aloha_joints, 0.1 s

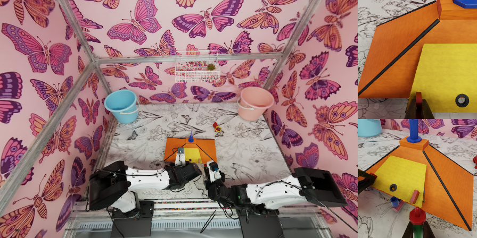R joints 86 70 16 14 58 34, 161 -67 115, 88 34 -34, 36 -93 1, 9. L joints -70 85 39 -13 -46 -52, 219 60 91, 79 -7 -60, -8 -100 1, 5. Camera -118 65 872, 63 0 -78, -2 -100 -2
[-1.230, 1.485, 0.672, -0.229, -0.807, -0.900, 0.06, 1.493, 1.223, 0.287, 0.250, 1.007, 0.598, 0.10]

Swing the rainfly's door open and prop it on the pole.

[-1.140, 1.445, 0.851, -0.601, -0.587, -0.936, 0.00, 1.493, 1.223, 0.287, 0.250, 1.007, 0.598, 0.00]
